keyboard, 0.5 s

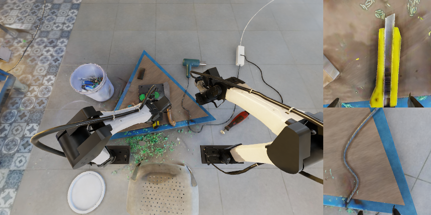R 226 612 248, -6 98 18, 94 0 35, 27. L -50 681 166, -3 98 17, 100 2 6, 64. Camera 799, 0 95 31, 100 0 0

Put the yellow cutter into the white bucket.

L> f1
